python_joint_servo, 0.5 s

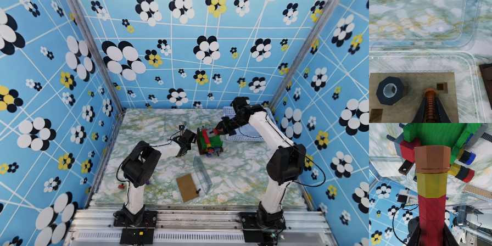R joints 14 110 104 -69 -40 80, 377 -98 214, 6 67 -74, -86 -35 -38, 26. L joints -37 111 67 -12 -25 -33, 412 91 52, 66 5 -75, 7 -100 0, 9. Camera -124 65 896, 64 1 -77, 1 -100 0
right.servo_j([0.248, 1.915, 1.820, -1.200, -0.692, 1.402])
right.gripper.move(0.026)
left.servo_j([-0.643, 1.933, 1.163, -0.209, -0.429, -0.570])
left.gripper.move(0.009)

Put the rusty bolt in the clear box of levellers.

right.gripper.move(0.000)
left.servo_j([-0.645, 1.935, 1.161, -0.209, -0.436, -0.568])
left.gripper.move(0.022)
